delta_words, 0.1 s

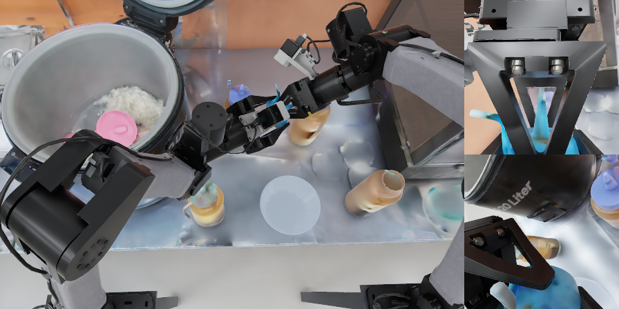R 110 562 342, -75 65 -10, 49 65 58, 56. L 104 562 336, 84 14 53, 44 39 -81, 56. Camera 885, 2 92 40, 100 -2 0

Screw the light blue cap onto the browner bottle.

R right 1 up 1 away 1 tipaway 1 close 40 L right 0 open 20
